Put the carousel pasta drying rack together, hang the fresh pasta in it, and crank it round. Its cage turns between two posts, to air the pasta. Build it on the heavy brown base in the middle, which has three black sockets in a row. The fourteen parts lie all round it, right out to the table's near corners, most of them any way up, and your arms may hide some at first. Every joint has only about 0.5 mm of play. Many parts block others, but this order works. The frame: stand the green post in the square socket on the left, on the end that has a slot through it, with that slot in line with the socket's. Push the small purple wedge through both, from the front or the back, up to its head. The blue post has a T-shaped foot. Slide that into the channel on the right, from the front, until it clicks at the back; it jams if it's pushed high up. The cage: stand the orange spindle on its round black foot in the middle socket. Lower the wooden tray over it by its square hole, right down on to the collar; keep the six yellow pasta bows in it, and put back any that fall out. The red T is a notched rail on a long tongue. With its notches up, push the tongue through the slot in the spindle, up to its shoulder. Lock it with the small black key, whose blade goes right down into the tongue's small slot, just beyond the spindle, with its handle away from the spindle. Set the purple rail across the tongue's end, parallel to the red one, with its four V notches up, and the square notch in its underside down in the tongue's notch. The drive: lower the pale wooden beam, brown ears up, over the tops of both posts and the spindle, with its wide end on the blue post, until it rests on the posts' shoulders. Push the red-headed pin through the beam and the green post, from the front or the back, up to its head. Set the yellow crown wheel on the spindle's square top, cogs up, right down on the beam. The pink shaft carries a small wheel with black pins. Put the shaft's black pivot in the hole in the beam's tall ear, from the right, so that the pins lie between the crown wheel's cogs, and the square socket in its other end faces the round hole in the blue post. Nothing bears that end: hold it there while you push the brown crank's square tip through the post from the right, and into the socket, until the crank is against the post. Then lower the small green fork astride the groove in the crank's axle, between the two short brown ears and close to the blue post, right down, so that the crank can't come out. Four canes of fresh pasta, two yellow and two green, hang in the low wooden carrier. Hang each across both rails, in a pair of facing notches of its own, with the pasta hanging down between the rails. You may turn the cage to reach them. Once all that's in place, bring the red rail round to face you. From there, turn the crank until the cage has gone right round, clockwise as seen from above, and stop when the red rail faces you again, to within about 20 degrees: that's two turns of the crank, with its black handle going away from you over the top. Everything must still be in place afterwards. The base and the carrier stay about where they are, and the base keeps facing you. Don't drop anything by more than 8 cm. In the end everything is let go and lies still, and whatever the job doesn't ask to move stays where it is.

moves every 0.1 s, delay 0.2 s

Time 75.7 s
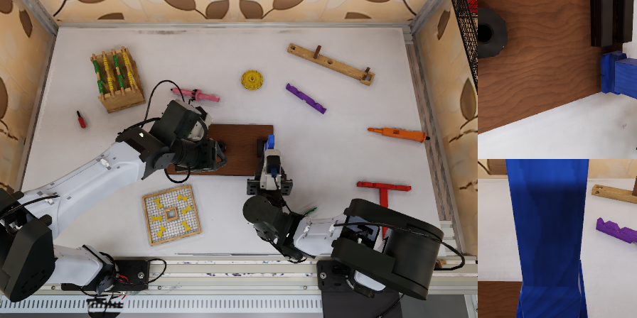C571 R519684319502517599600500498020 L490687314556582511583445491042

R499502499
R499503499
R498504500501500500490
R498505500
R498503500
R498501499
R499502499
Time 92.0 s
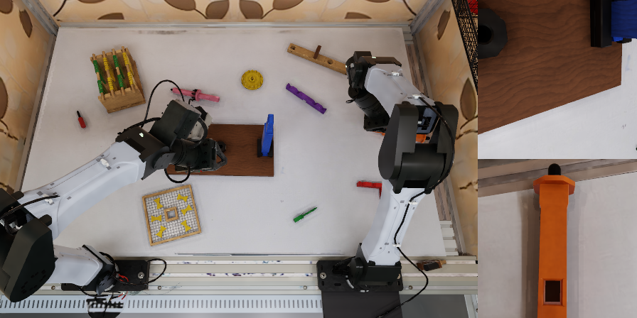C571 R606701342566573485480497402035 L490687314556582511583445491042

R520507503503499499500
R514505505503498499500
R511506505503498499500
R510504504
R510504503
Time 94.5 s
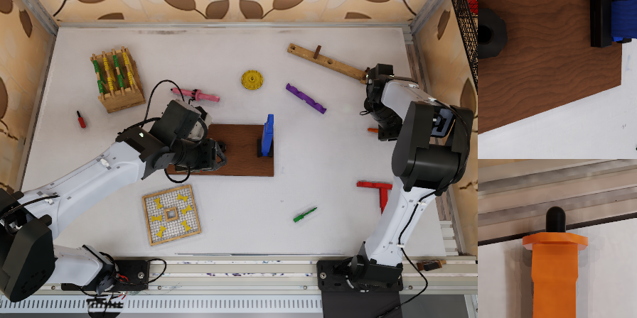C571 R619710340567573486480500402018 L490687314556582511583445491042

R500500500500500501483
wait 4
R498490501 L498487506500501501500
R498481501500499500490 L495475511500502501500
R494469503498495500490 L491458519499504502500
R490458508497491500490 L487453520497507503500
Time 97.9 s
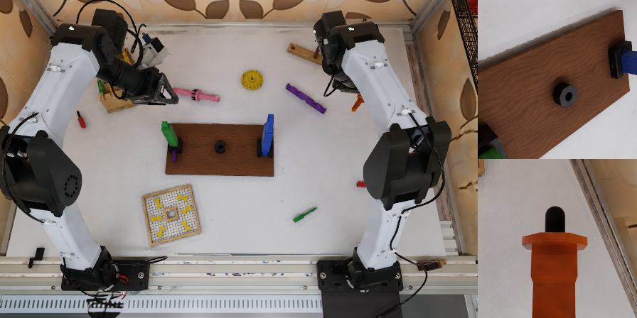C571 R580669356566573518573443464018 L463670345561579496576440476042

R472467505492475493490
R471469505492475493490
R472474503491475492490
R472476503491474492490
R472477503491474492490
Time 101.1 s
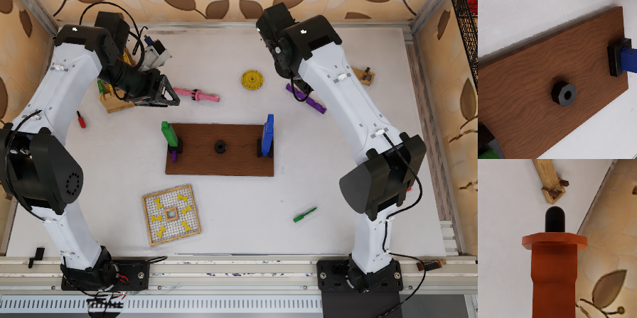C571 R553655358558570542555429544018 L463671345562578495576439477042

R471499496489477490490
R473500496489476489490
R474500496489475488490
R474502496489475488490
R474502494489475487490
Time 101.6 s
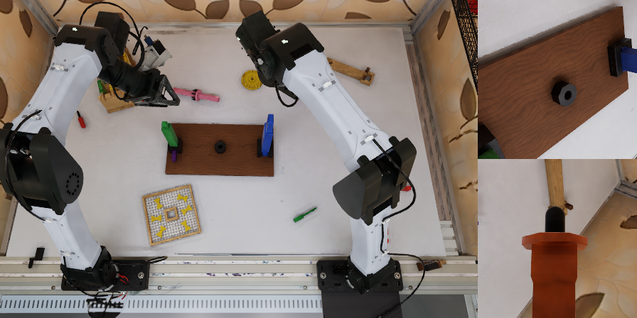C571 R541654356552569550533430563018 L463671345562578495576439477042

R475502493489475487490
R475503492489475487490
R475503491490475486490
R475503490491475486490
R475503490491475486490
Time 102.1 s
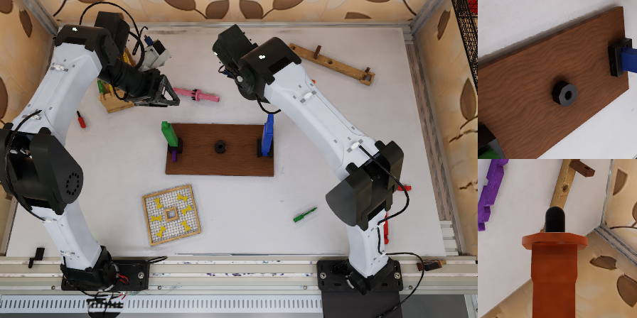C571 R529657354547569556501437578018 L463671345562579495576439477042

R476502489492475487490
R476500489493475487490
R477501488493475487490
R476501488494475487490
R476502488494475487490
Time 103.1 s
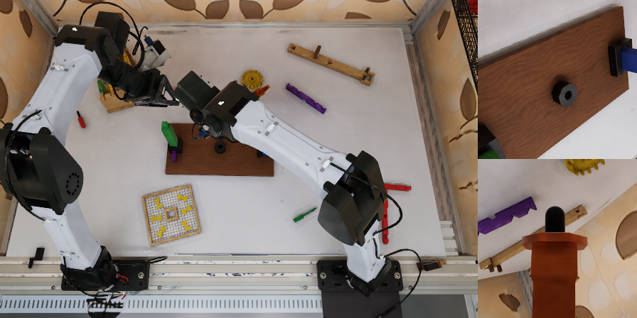C571 R507668344533567566436464568018 L463671345562579495576439477042

R477508485496476486490
R477510484497475485490
R478511484497475485490
R478511484498475485490
R478509485498477487490
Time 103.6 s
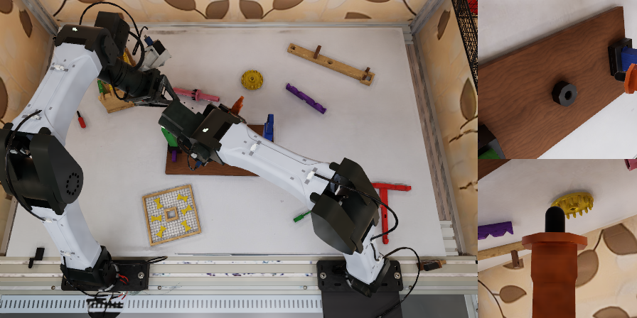C571 R497675338525567570413483547018 L463671345562579495576439477042

R485503490499483490490
R488503492500486492490
R492505493499488492490
R494509492499489492490
R496505494499492494490
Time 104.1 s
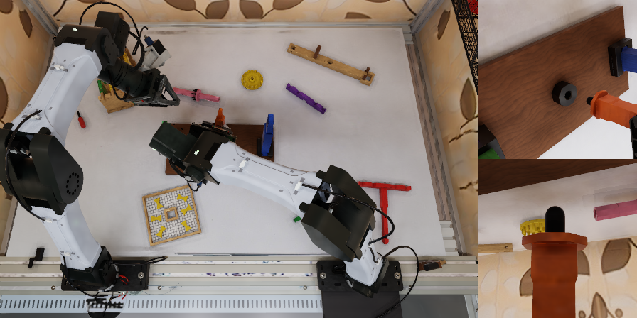C571 R490680333517565574404494527018 L463671345562579495576439477042

R499506496499494496490
R501507498499496497490
R503510498499497497490
R502509498499497497490
R502510498499497497490
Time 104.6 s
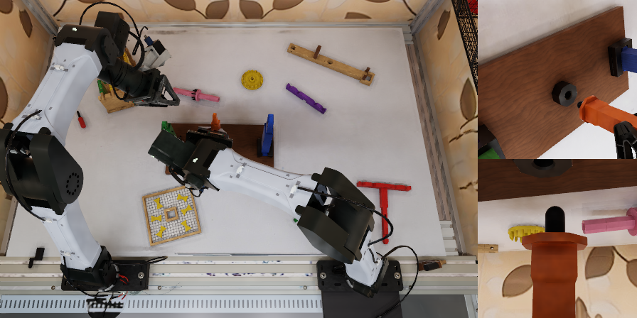C571 R488682332515565575402498521018 L463671345562579495576439477042

R502512498499498497490
R503511497499498497490
R503509497499498497490
R503508497498498497490
R503507497498498497490
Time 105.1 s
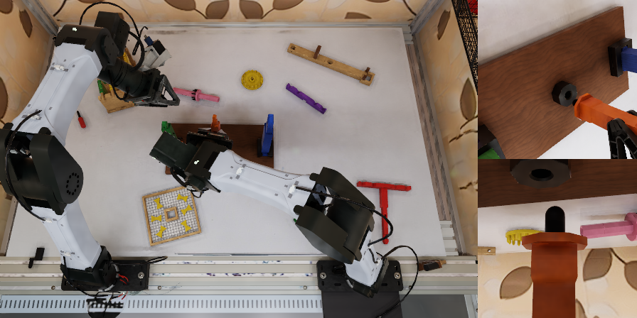C571 R488684332514564575402497520018 L463671345562579495576439477042

R503506498498499497490
R503506498498499497490
R503506497498499497490
R503506497498499497490
R503505498
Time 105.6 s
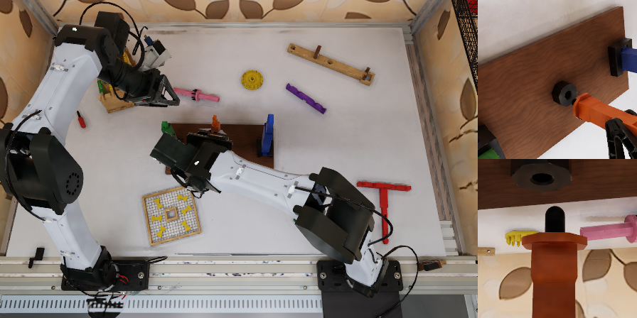C571 R488684332514564575402498520018 L463671345562579495576439477042

R502504498
R501503499
R500502499
hold
hold
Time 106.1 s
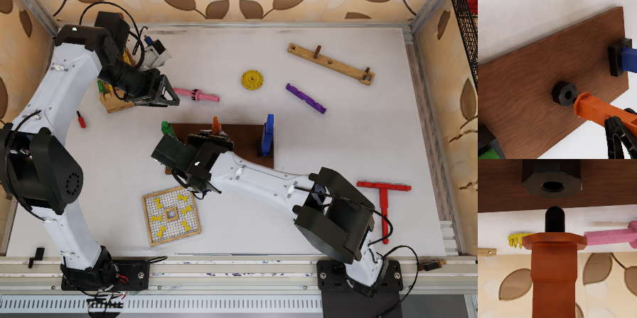C571 R489685332515565575402500519018 L463671345562579495576439477042

hold
hold
hold
hold
hold
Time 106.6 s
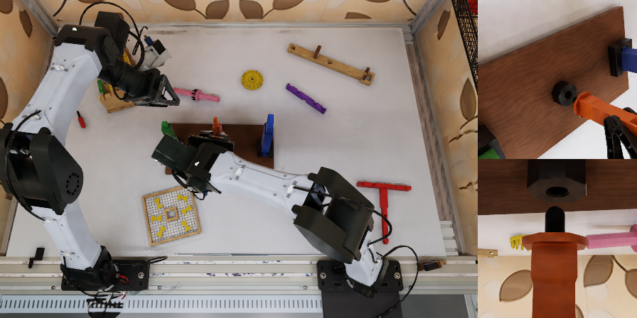C571 R489686331515565574402501519018 L463671345562579495576439477042

hold
R499498501
R500499502
R502500504501501501490
R502500504
R502500505
R502500505
R502500504
R502500504
R502500504
R502500503
R502501502
R503501502
R503501501
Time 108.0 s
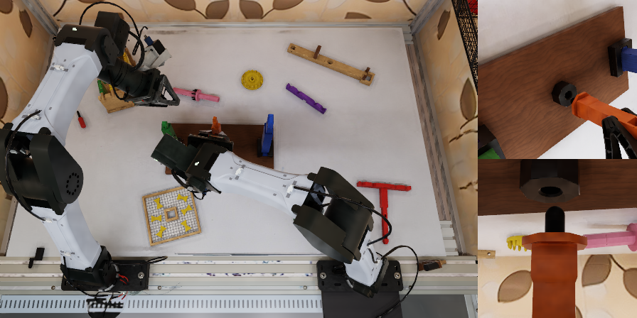C571 R489686332514565575402500519018 L463671345562579495576439477042

R503501500
R502501499
hold
hold
hold
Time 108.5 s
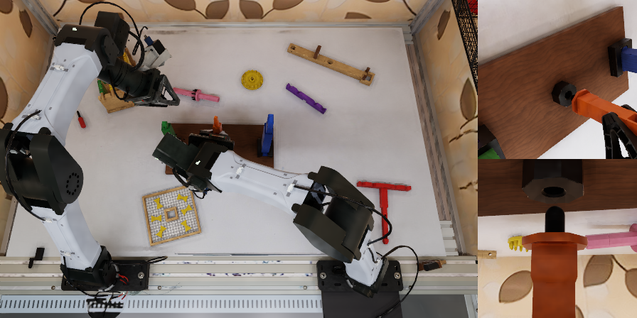C571 R489686332515565575402500519018 L463671345562579495576439477042

hold
R500501500
R500502500
R500503500
R500502500
R499502500
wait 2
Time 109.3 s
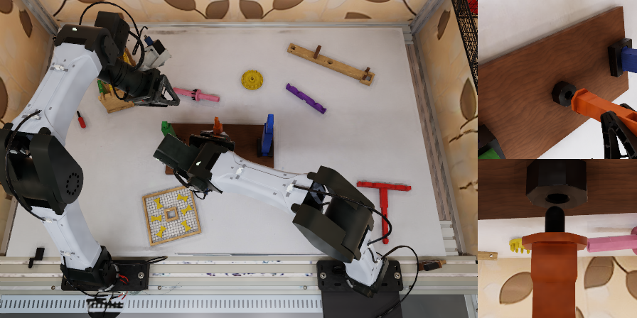C571 R490687332515565574402501519018 L463671345562579495576439477042

hold
R499501500
R499502500
R500502500
R500502500
R500503500
R500503500
R501504500
R501504500
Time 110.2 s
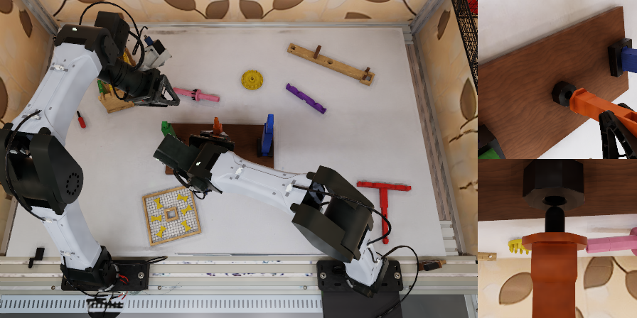C571 R489688332515565575402500519018 L463671345562579495576439477042

R500504500
R499504501
R499503501
R500503500
hold
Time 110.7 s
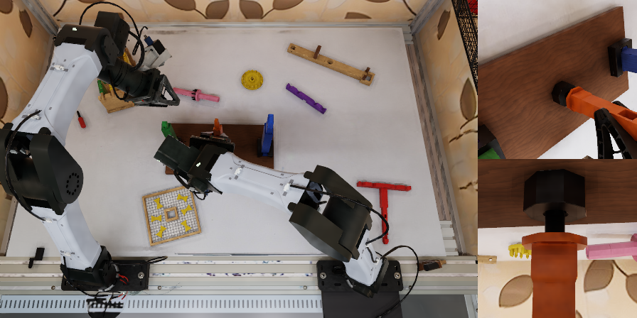C571 R489689332515565574402500519018 L463671345562579495576439477042

hold
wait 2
R501501501
R501503501499501500490
R501505500
R500506500
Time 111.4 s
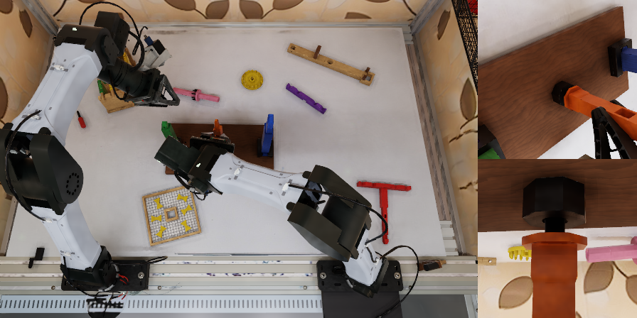C571 R489690332515565575402500519018 L463671345562579495576439477042

R501506499498500499490
R501505499
R501504499
R501503499
R501503499
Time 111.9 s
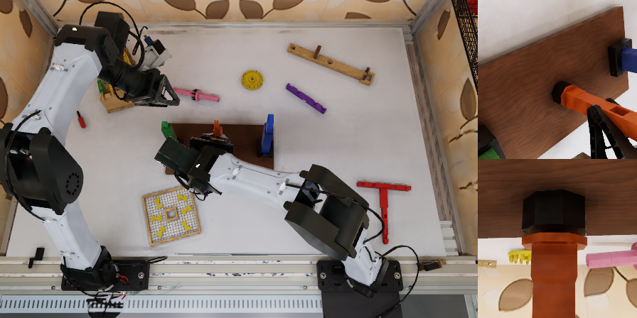C571 R489692332516565574402501520018 L463671345562579495576439477042

R501503499
R501503499
R501503499
R501503498
R501503499
R501503499
R500502499
R500502499
R500502499
R500502499
R500502499
R500502499
R500502499
R500502499
hold
R500501500499500500514 L500487494505501500500
R500501500499500500512 L501473488511502500500
R500501500500500499510 L501475489510502501500
R498495501 L502471487513503501500
R497490502504500502500 L503474486513504502500
R497490503504500502500 L502476485513504502500
R496485498504500502500 L502471484515504502500
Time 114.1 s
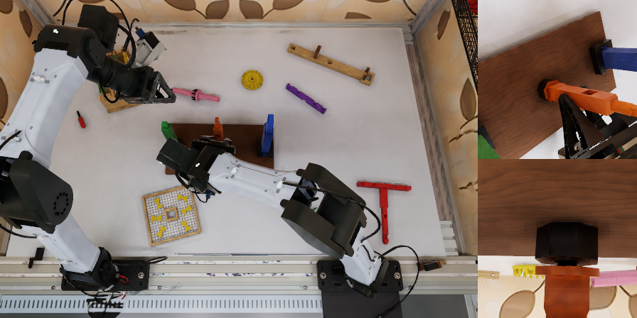C571 R490695331517568571402504519029 L463659341562578505575443467042

R495481493504500502500 L502468485516504502500
R494478489504500502500 L502470485516504502500
R492472483503500502500 L503470486516504502500
R492466480503500503500 L502471487516504503500
R493463479503500503500 L502471488516504503500
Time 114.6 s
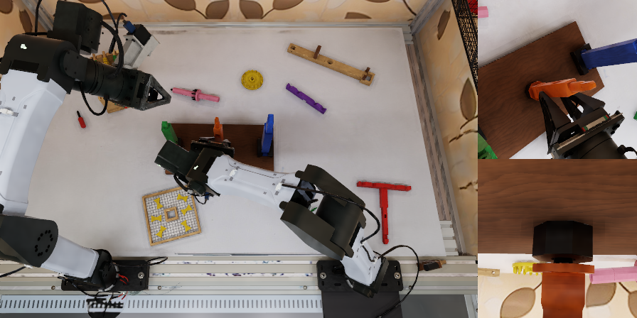C571 R489694329517567572402504519029 L464642333562576519574452452042

R496465479502501504500 L502469489517503503500
R498469479501502504500 L502465490517503502500
R499472479499503504500 L503462490518503502500
R499477479497505506500 L502461490518503502500
R499480479494506509500 L502463488518503503500
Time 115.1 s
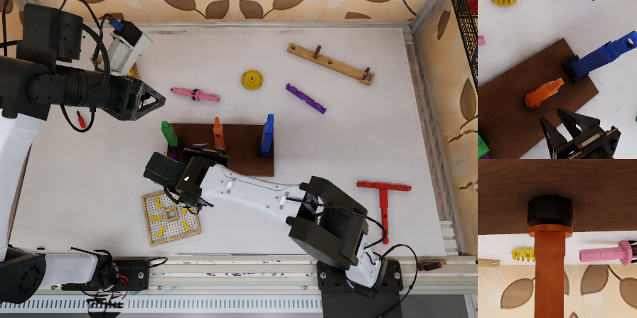C571 R486686322516568572402501520029 L465627325562571533572465440042

R500485480492506510500 L501468490516503503500
R501489479489508512500 L501467491516503503500
R500490477487510515500 L501466491516502503500
R499490481489508513500 L502477496511501503500
R499491479488509514500 L501482497509501503500
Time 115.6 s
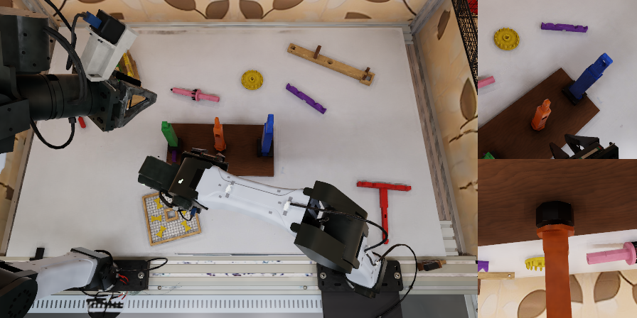C571 R486684316515575564405494529029 L466611318563563545569480431042

R498492478486510516500 L501485499508501503500
R497492475483512518500 L502489501507501502500
R497492474482512520500 L502492503506501502500
R496491473482513521500 L502497505504500502500
R496492473481513521500 L502499507503500502500
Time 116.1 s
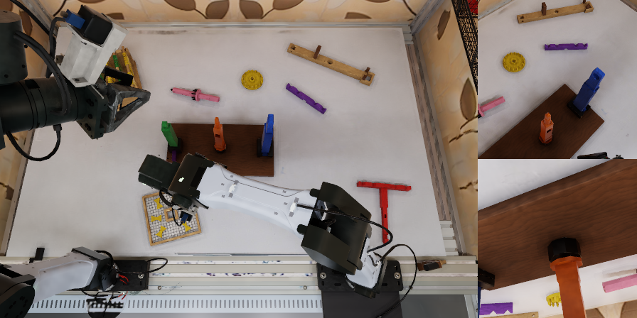C571 R485686309510586550411486542029 L466603315563559550568488428042

R498496471480513520500 L502501507
R498500470479513519500 L502501508
R497501470479513519500 L502501508
R494498471480513521500 L502501508
R492496471480513522500 L503501508
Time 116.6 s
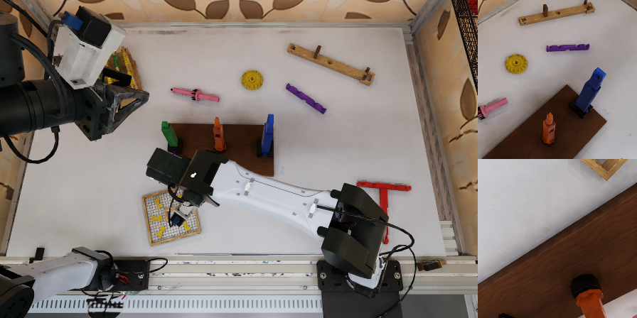C571 R485686301498596530423480560029 L466603314563559551568490428042

R490495472481513522500 L503501507
R488494473481513523500 L503501507
R488494473481513523500 L502500506
R487493473480513523500 L502500504
R486491474481513523500 L501500502
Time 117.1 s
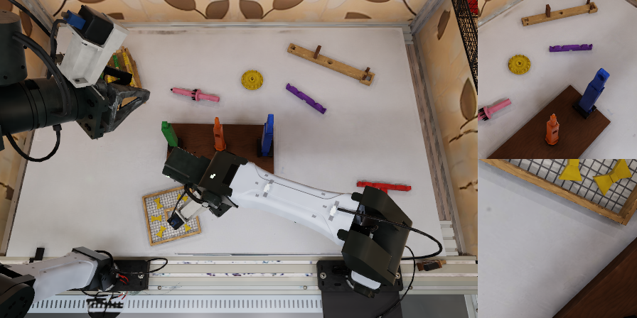C571 R485688292482598510439481577029 L466603316562559551568491428042

R485491474481513524500
R485491474481513524500
R484489475481513524500
R483487478482512523500
R483486483486509520500
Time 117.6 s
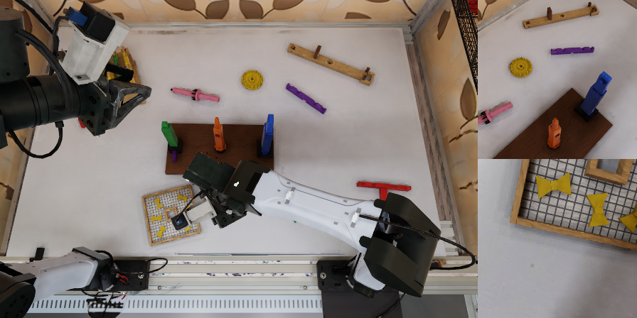C571 R485690283464593495457488589029 L466603317562559552568492427042

R484486485488507518500
R485486487489506517500
R488486487490505516500
R489486489491504515500
R489485489492504514500
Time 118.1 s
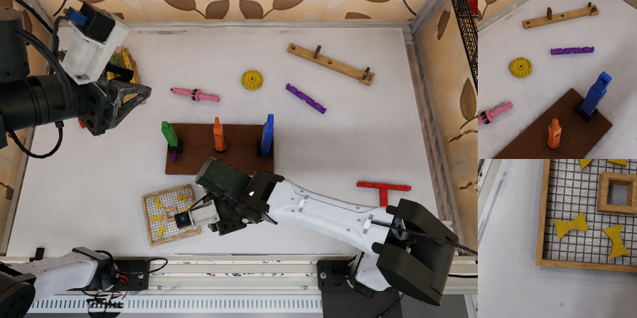C571 R483691278450586488469496595029 L466603317562559552568492427042

R489485489493503514500
R490486490494502512500
R490486492496500511500
R491486494497500509500
R493487495498499508500
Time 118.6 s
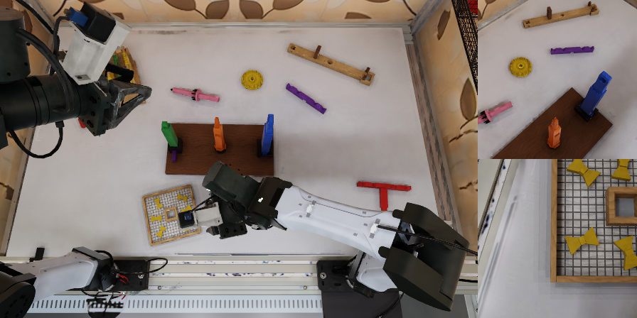C571 R482690275443581485475500597029 L466603317562559552568492427042

R494487495498499507500
R495488495499498507500
R495489496499498506500
R497493497499499504500
R498498498
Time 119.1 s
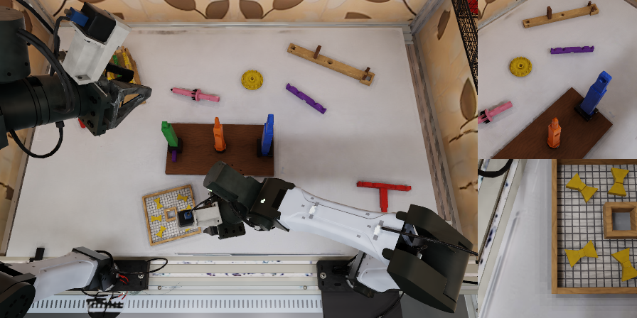C571 R481687275439577484475500597029 L466603317562559552568492427042

hold
hold
hold
hold
R492510498500500499488
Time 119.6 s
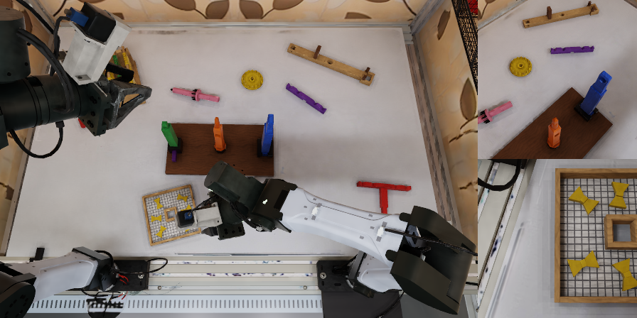C571 R480687274437576483475500597029 L466603317562559552568492427042

R483519495500500500488
R475530493500500499493
R471540493
R475536497
R475531499
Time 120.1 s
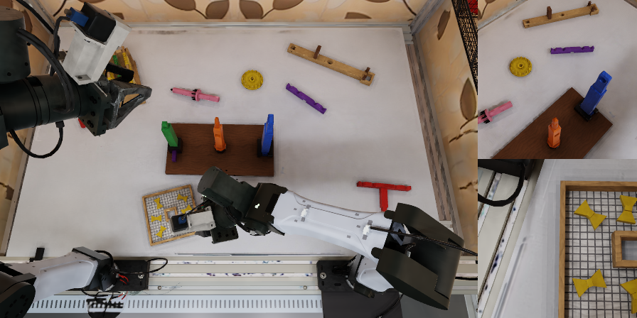C571 R475693271437576481473502596017 L466603317562559552568492427042

R475525501503502501500
R476522501503502501500
R477519502503501501500
R478515504503501501500
R480511504503501501500
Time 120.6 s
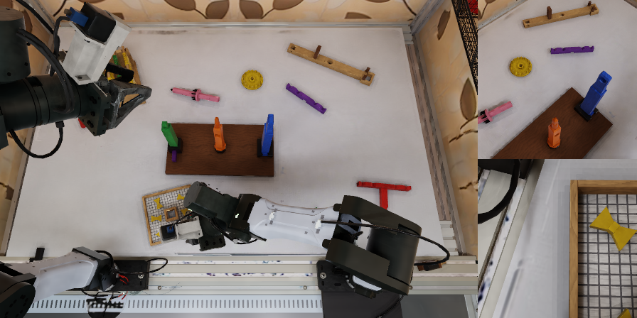C571 R469704269439577481473503596017 L466603316562559552568492427042

R483511503503502501500
R486511502
R487512502
R489511503
R489511503
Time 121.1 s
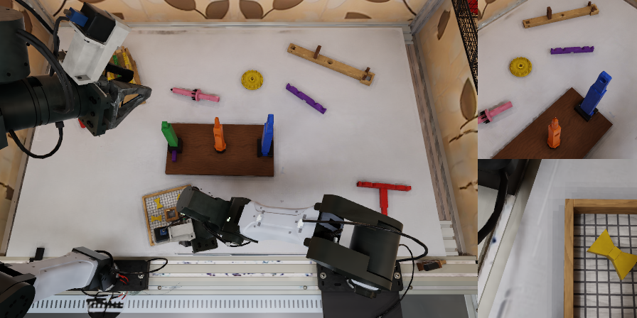C571 R464706268437576482473501596017 L466603316562559552568492427042

R489513502
R490511502
R491509503
R493506503
R493506503
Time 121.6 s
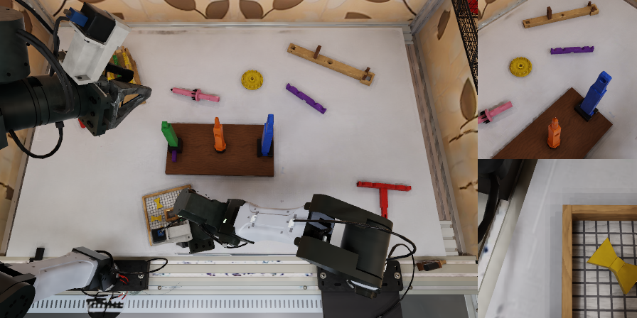C571 R463708268437576482474501597017 L466603316562559552568492427042

R494506503
R494506503
R496505502
R498504501
R499502501
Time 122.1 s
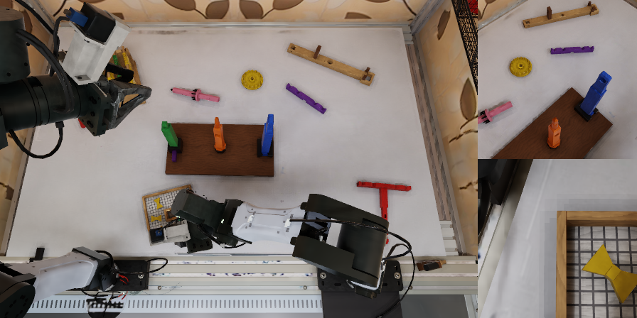C571 R461709269437576483474500597017 L466603316562559552568492427042

hold
R501502500
R501502500
R501502500
R501502499
R502502499
R502502500
R502502499
R502502499
R501502499500500499483
R501502500500500499483
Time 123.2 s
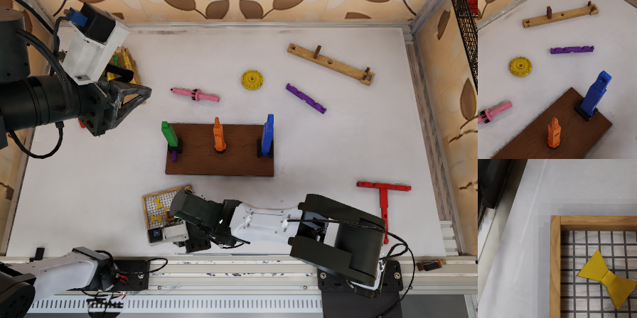C571 R460709269437576484475499597017 L466603316562559552568492427042

R502502499499499499495
R502502499
R502502499
R502502499
R502502499
R502502499
R503502499
R503502499
R503502499
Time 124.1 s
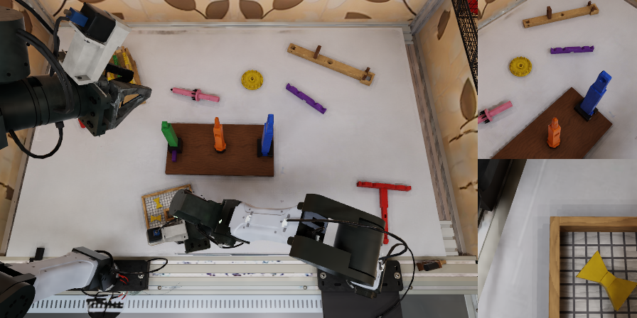C571 R460709269437576484475499597005 L466603316562559552568492427042

R503502499
R503502499
R503502499
R503502499
R502502499
R502502499
R502502499
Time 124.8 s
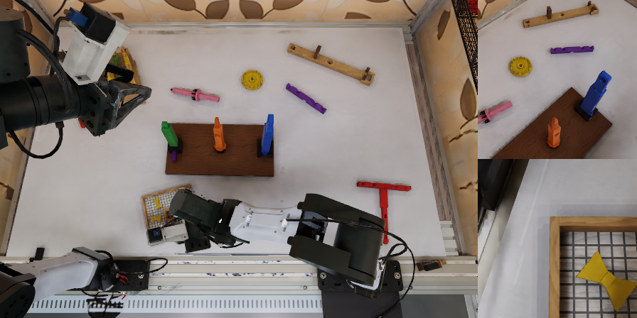C571 R460709269437576483474499597005 L466603316562559552568492427042

R502491500 L502507501494500501500
R501480501500500500496 L503514502489500502500
R504466504501501500496 L505519504486499502500
R508452507 L505521506484499502500
R505454507502502502496 L504517503487499502500
R502446513504503506496 L502508501492499501500
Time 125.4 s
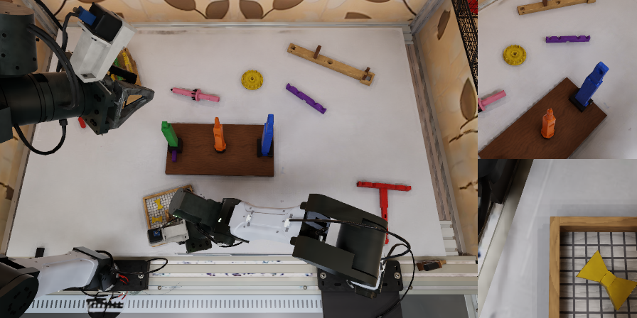C571 R464707268442579482473503596005 L467608317561565545569485429042

R500438517506504508496 L500503500496499500500
R498438518507503510496
R498432521508504511496
R500433522508504511496 L501499502
R500440521508503510496 L501499502
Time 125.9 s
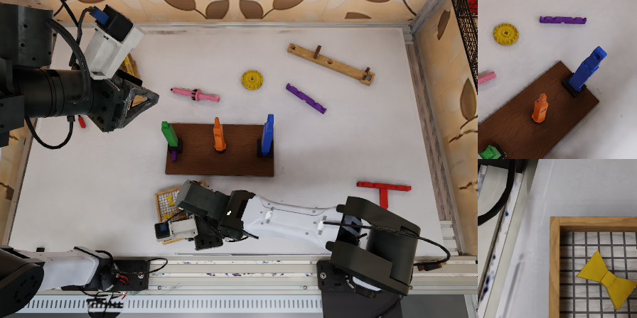C571 R470697270445582482477505597005 L467610317560569541569481430042

R502438522509504509496 L501501502
R504436523509504509496 L501502502
R503440521509503509496 L500501501
R505438524509504510496 L500501501
R507438525509504509496
